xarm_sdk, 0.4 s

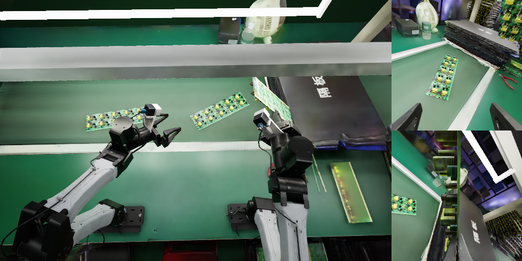R 292 -304 304, 98 -10 -16, 6 -66 75, 3. L 314 45 208, 53 -81 -24, -78 -58 24, 86. Camera 0 -38 859, 40 -1 -92, -2 -100 0
right.set_servo_cartesian([292.2, -304.2, 303.6, 102.2, -40.0, 76.2])
right.set_gripper_position(28)
left.set_servo_cartesian([313.7, 45.2, 208.5, 135.4, -70.1, -10.5])
left.set_gripper_position(771)

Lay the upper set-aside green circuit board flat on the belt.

right.set_servo_cartesian([300.2, -257.3, 305.8, 100.2, -55.9, 83.1])
right.set_gripper_position(0)
left.set_servo_cartesian([323.8, -13.7, 218.6, 114.6, -76.6, -0.9])
left.set_gripper_position(766)
